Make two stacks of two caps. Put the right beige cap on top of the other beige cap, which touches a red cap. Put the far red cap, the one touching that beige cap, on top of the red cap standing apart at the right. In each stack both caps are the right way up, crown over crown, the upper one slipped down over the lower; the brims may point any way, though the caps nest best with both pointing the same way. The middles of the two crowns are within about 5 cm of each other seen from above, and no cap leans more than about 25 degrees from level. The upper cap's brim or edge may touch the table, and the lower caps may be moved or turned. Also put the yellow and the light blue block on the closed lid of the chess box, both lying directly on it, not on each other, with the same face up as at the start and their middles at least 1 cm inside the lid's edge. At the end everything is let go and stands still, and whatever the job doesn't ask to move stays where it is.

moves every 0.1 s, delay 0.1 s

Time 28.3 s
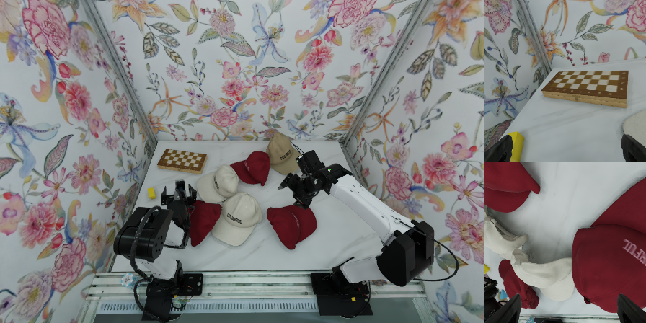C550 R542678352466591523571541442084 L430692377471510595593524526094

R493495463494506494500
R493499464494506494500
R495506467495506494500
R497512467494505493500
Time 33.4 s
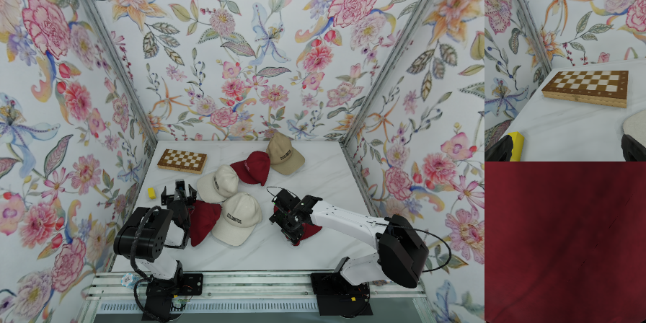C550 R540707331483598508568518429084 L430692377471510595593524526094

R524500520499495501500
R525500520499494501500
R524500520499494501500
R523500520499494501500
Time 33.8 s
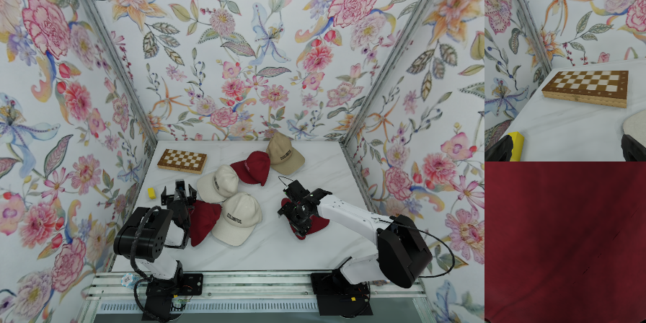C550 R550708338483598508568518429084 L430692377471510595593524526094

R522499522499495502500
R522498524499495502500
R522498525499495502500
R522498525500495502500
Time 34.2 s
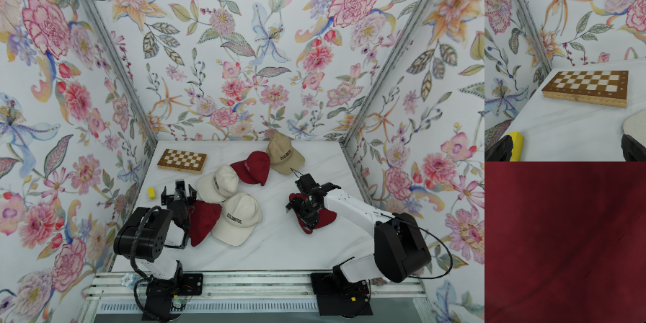C550 R559708344483598507568517429084 L430692377471510595593524526094

R522499525500495502500
R522498525500495502500
R522498526500495502500
R523499526500495502500
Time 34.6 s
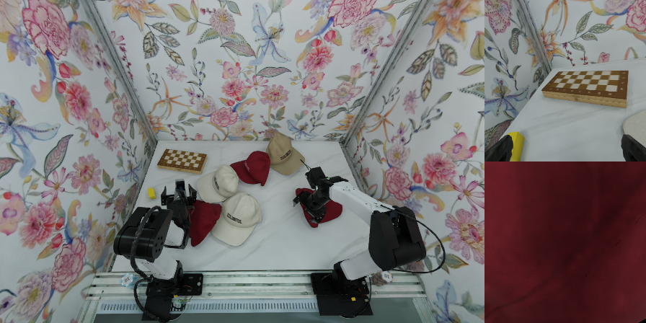C550 R567708351483598507569517429084 L430692377471510595593524526094

R524499526500495502500
R524499526500495502500
R524499526500496503500
R524500526500496503500
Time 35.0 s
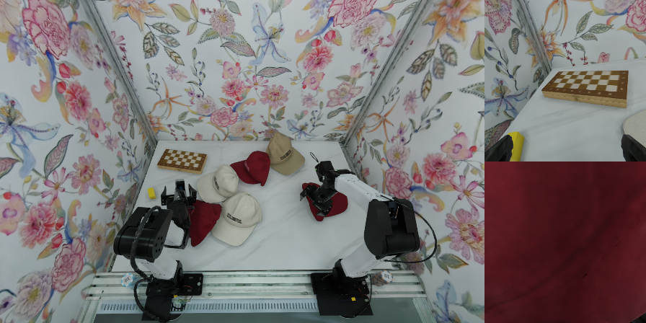C550 R576707358484598507569516430084 L430692377471510595593524526094

R520500522500496503500
R516500519500496503500
R505487510500496503500
R497474504500497503500
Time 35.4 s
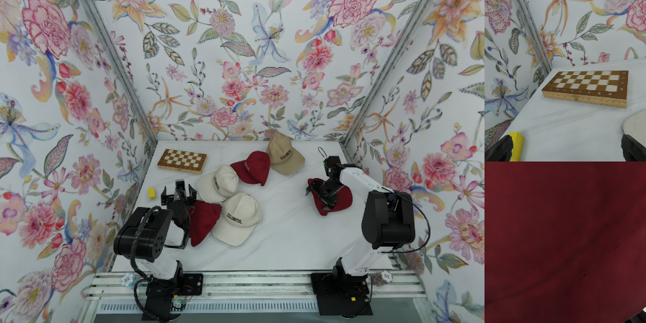C550 R582707364483598506570516431084 L430692377471510595593524526094

R490460498500497503500
R488451494500498503500
R489461494501499503500
R491475495
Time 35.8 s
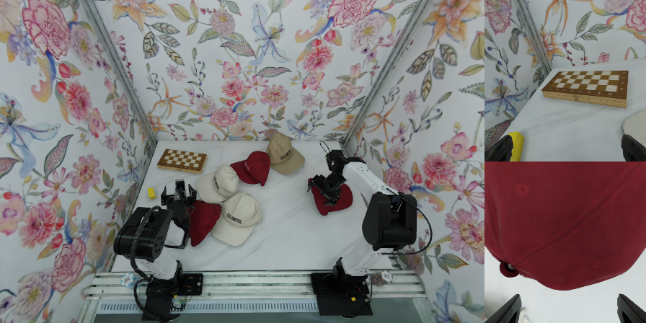C550 R581695364483598508571517432084 L430692377471510595593524526094

R494491496498500503500
R495497499498500503500
R495497502
R495496504
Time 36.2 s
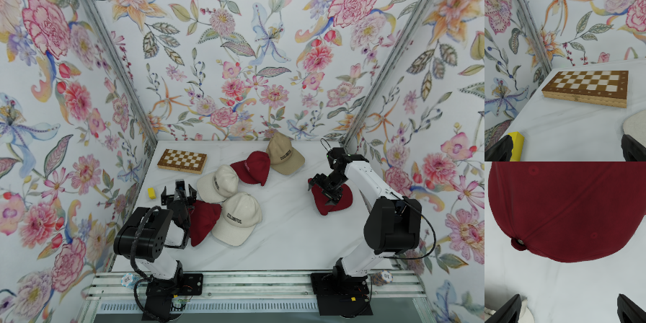C550 R581694361483598506571516432084 L430692377471510595593524526094

R495497504
R497498504
R498501502
R499502501
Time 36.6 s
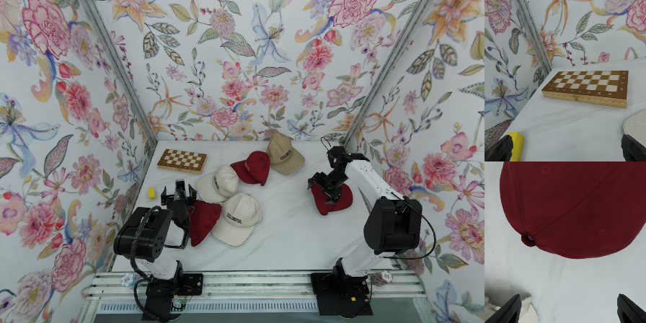C550 R579692362481598507571519432084 L430692377471510595593524526094

R500502500
hold
hold
hold
R512500499500498497460
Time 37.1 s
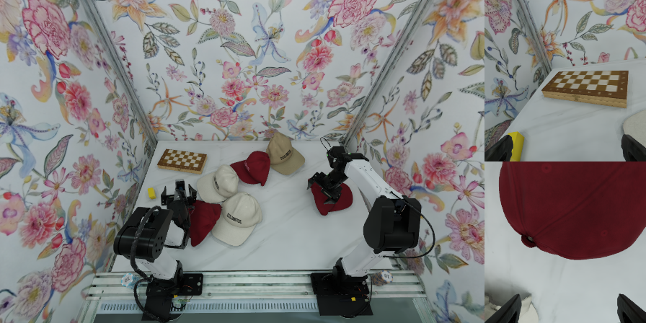C550 R579693363480598506571518432084 L430692377471510595593524526094

R523499497501495495460
R534500496501493493460
R541502495501492492460
R542506494502491490465
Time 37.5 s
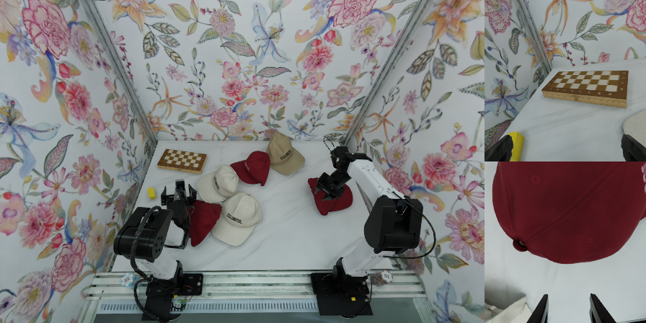C550 R585693362482598506573517434013 L430692377471510595593524526094

R541510494502490490487
R539515493501489490500
R539519493501489490500
R539522494502489490500
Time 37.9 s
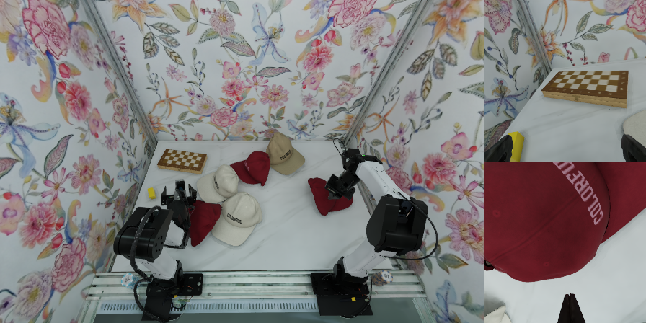C550 R596696360489599506579512440000 L430692377471510595593524526094

R538524494502490491500
R539524495502490491500
R539522497502490490500
R529516498502492492500
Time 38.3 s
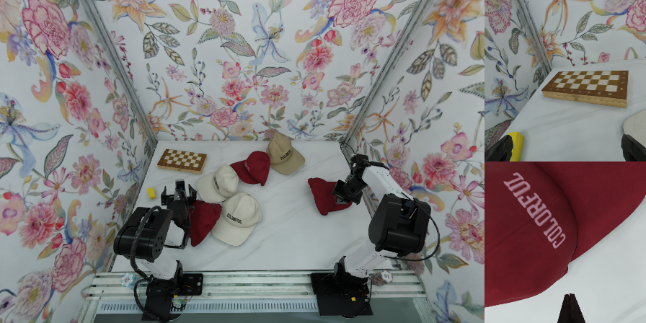C550 R606702358494600506584508446000 L430692377471510595593524526094

R527515498501492492500
R525513497501492493500
R526514496501493493500
R521512495500495494500
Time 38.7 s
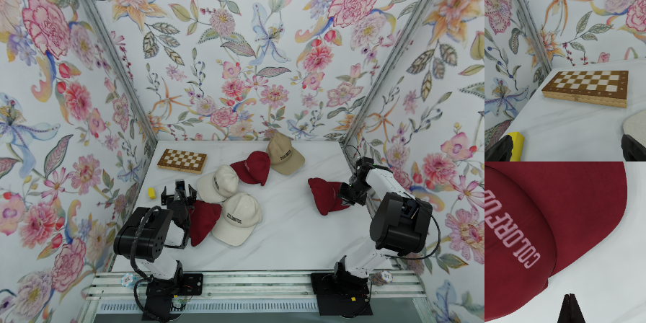C550 R613705358499600508587505451000 L430692377471510595593524526094

R518511496500495495500
R517510496500496495500
R517510495500496496500
R516510494499497496500
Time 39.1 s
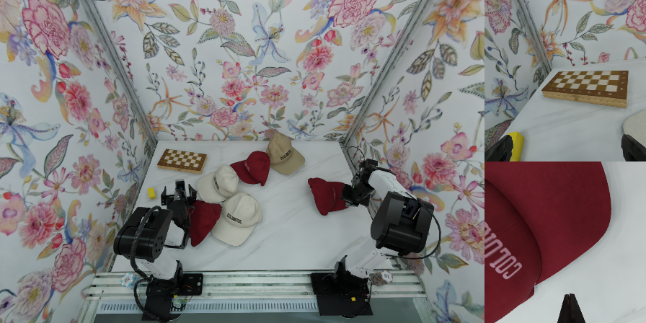C550 R616706358501600509589503454000 L430692377471510595593524526094

R515509495499497496500
R515509495499497496500
R515509494499497496500
R512508494499498496500
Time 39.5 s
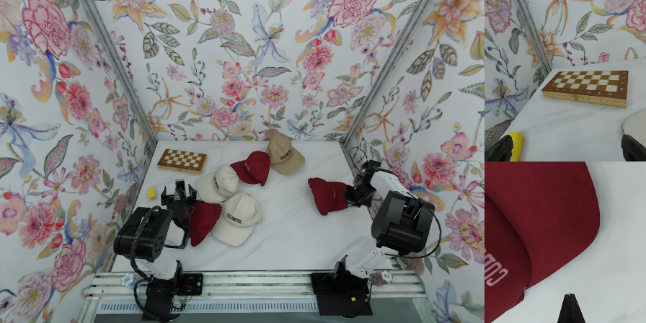C550 R619707358503600509590502456000 L430692377471510595593524526094

R509508495499498497500
R507507495499499497500
R506506495
R506506495
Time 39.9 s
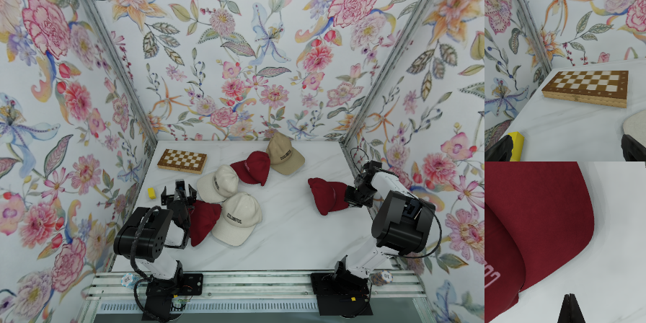C550 R620708358504599510590501457000 L430692377471510595593524526094

R506506495
R505504496
R504503497
R502501499
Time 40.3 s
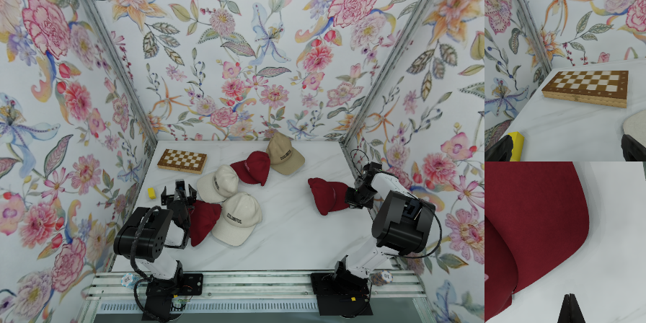C550 R621709356505600508590499457000 L430692377471510595593524526094

hold
hold
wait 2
R501511499
R503523498500502501500
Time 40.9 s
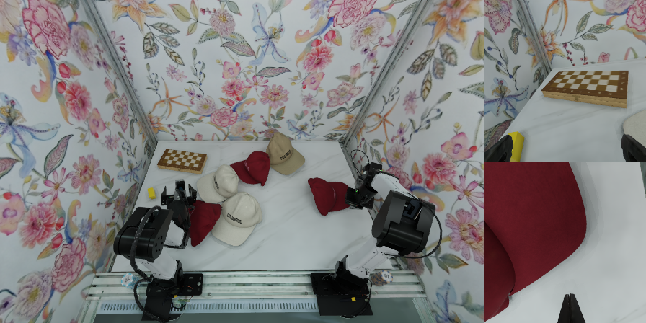C550 R622710356506599509590498457000 L430692377471510595593524526094

R503527500
R502525505500500500500
R499513516502498500500
R497505522503496499500
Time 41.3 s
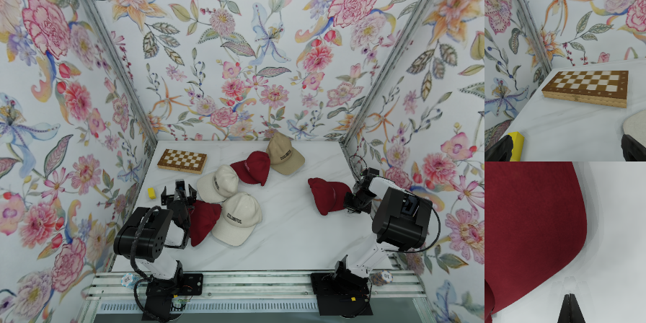C550 R622718355505600506590498456000 L430692377471510595593524526094

R497500527503496500500
R498496534503495499500
R501494538503496499500
R501495537502496500500
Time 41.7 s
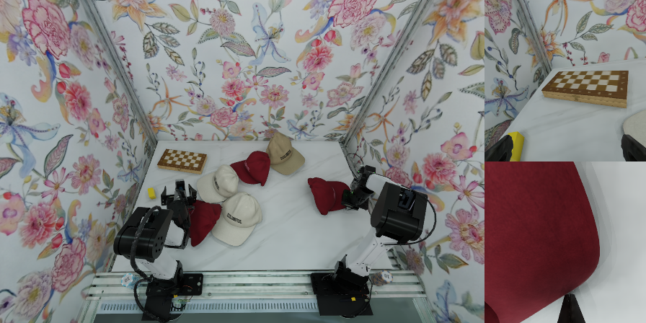C550 R623719363505600508591498459000 L430692377471510595593524526094

R500497533501497500500
R499498531500497501500
R496498530499496501500
R495498531499496501500
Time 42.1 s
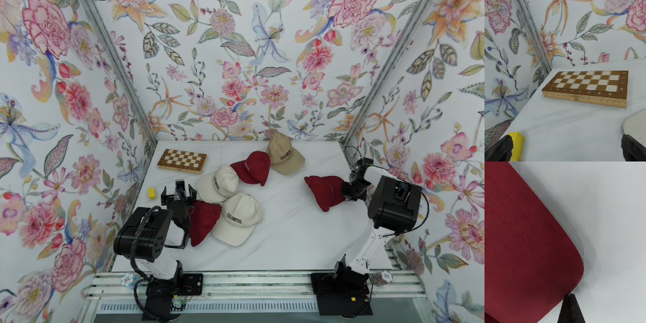C550 R625719373506599510592498461000 L430692377471510595593524526094

R493498531499495501500
R492498530499495501500
R491499526498496501500
R491499523498497502500
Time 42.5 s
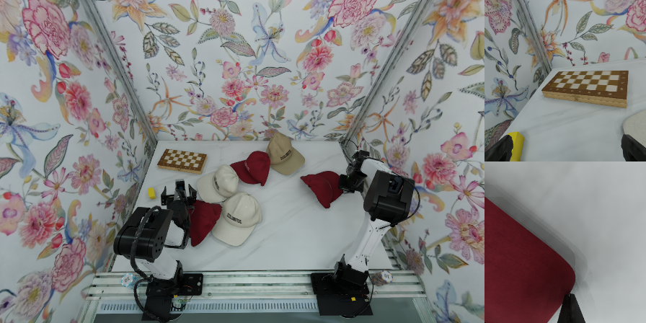C550 R626718383506599511593498464000 L430692377471510595593524526094

R491488511498498502500
R492477501498498502500
R493463491
R494450487
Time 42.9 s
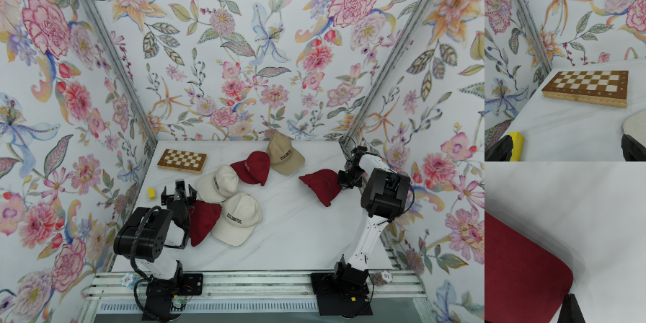C550 R625716385505600507594498466000 L430692377471510595593524526094

R495453491
R495461496503499500500
R496475499
R496485499
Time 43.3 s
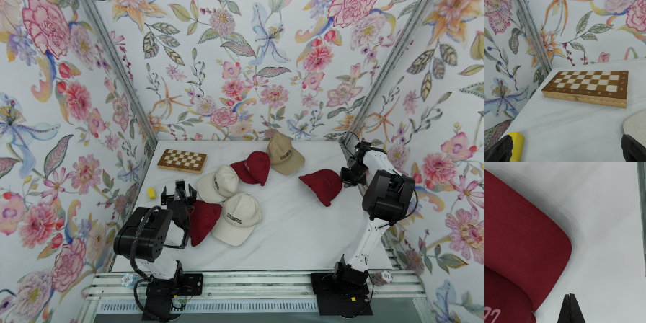C550 R624708383505600507594498467000 L430692377471510595593524526094

R496487500
R496487501
R497487503
R499487503
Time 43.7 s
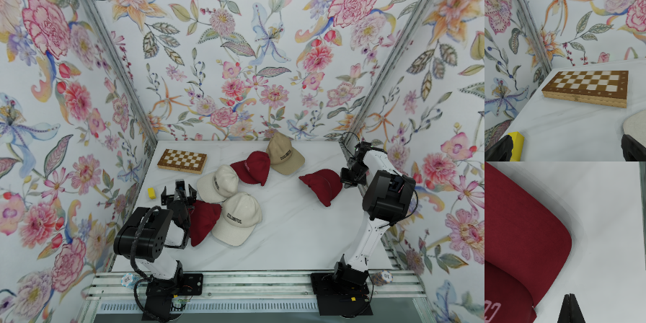C550 R624707382504600506594498467000 L430692377471510595593524526094

R500490503
R499496502
R499501501
R499503500
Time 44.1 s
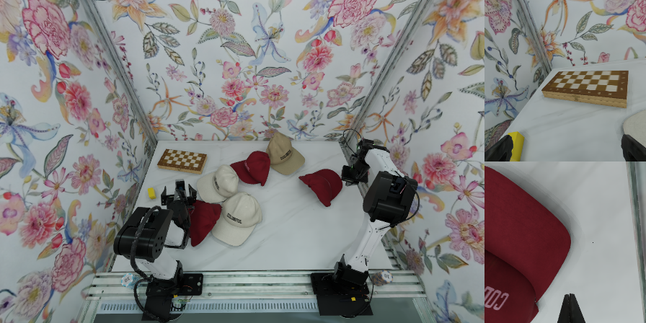C550 R624704383505599509594498467000 L430692377471510595593524526094

R499503500
R499503500
R499503500
R499503500
R499503500
R500502500
R500502500
R500502500
R500502500
R500502500
R500502500
R500502500
R500502500
R488493503501496504540
R476485506503492508540
R461475509505486512540
R450467512507482515531
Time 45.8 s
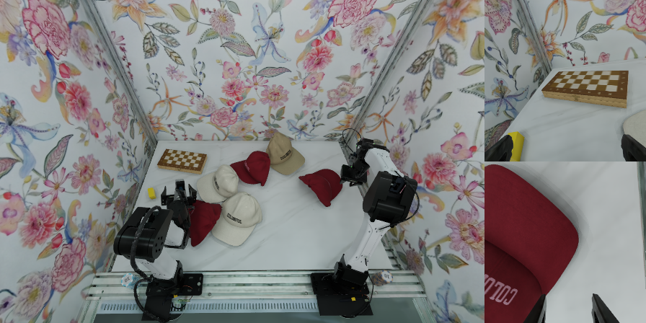C550 R620702384499599511596504471047 L430692377471510595593524526094

R449466510508481516524
R451466508508482516509
R456470506508484515500
R458471506508485514500
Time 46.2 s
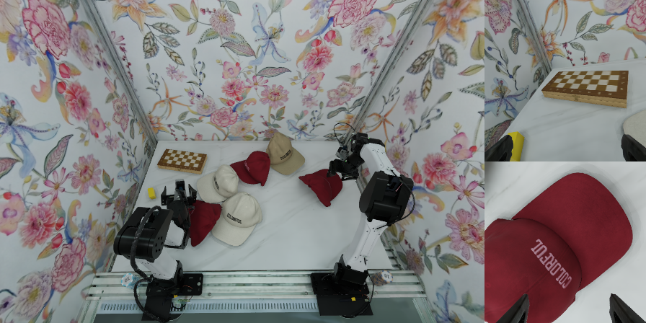C550 R606696388482597516597520489070 L430692377471510595593524526094

R458473506508485514500
R457474506508485514500
R457477507508484514500
R456480507508484515500
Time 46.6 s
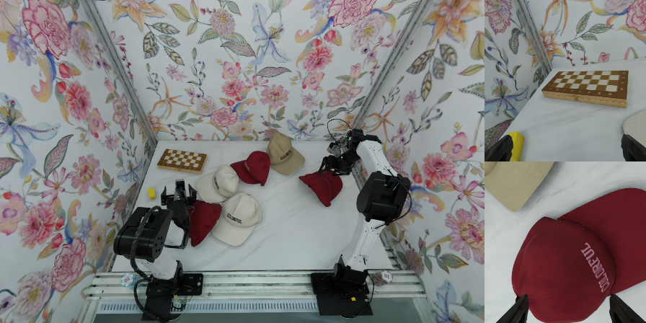C550 R595690391468593519595532504070 L430692377471510595593524526094

R456484507508484515500
R456489507507484516500
R456494508506484516500
R456496509506484516500
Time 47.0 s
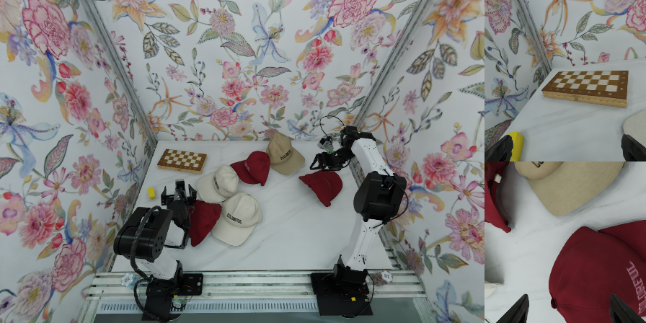C550 R583686393454586520588543520070 L430692377471510595593524526094

R456499509506484516500
R456500509507484516500
R456500511508484516500
R457501512508484516500
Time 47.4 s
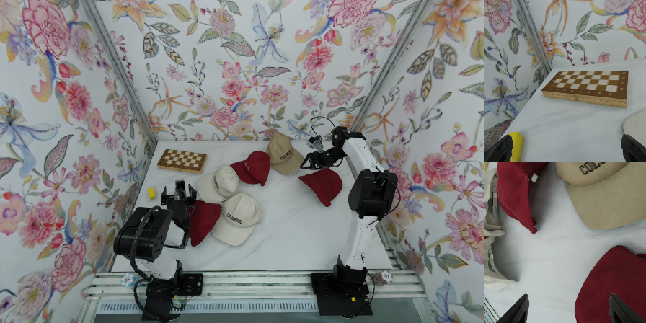C550 R572687395440579515578552535070 L430692377471510595593524526094

R457502512509484516500
R458504511508485516500
R458506510508485516500
R459508511508485516500
